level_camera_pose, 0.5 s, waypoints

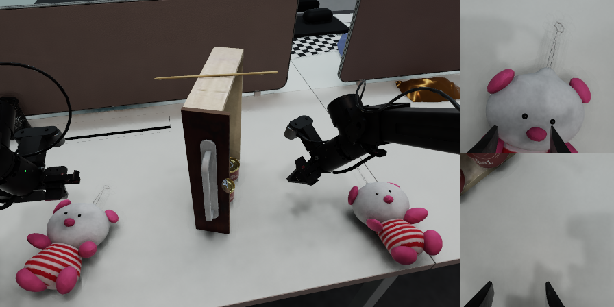R 151 524 477, -54 81 23, 66 24 71, 36. L -336 466 372, 7 93 36, 100 -8 2, 35. Camera 598, 0 69 73, 100 0 0
R538631369446581523566524571036 L416616343507593536600492502035

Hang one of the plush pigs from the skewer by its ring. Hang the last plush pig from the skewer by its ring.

R565624375468594511594529519035 L424618357490598516593514467035
